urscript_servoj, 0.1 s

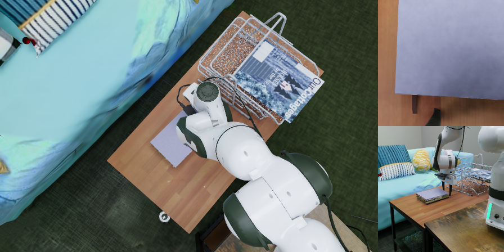R joints -8 50 -7 -104 15 156 -72, 586 -171 16, 0 0 -100, 100 1 0, 75. Camera 456 31 1168, 12 -10 -99, -70 -71 -1
servoj([-0.1359, 0.8811, -0.1236, -1.8179, 0.2703, 2.7218, -1.2643])
rq_move(22)

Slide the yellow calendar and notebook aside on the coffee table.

servoj([-0.1339, 0.8714, -0.1245, -1.8252, 0.2686, 2.7192, -1.2652])
rq_move(20)
